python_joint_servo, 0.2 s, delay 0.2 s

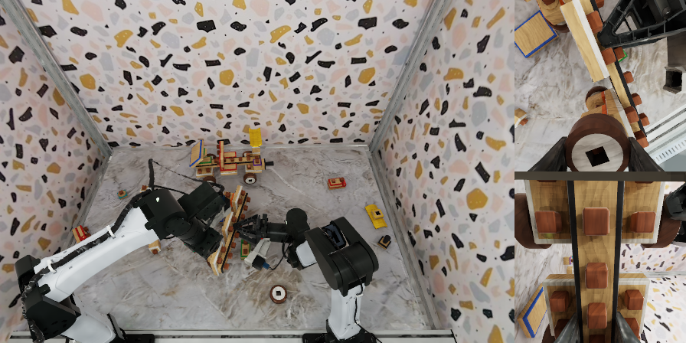R joints 23 108 32 76 -62 -90, 288 -24 143, 10 99 1, -1 -1 100, 31. L joints -52 93 93 -76 -3 -14, 216 45 209, 21 -15 -97, -61 -80 -1, 51. Camera -118 -107 907, 63 2 -77, 0 -100 -3
right.servo_j([0.393, 1.893, 0.564, 1.332, -1.075, -1.565])
right.gripper.move(0.031)
left.servo_j([-0.904, 1.617, 1.620, -1.321, -0.060, -0.244])
left.gripper.move(0.051)

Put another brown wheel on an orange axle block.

right.servo_j([0.393, 1.893, 0.562, 1.321, -1.072, -1.575])
right.gripper.move(0.000)
left.servo_j([-0.905, 1.618, 1.621, -1.323, -0.062, -0.251])
left.gripper.move(0.065)
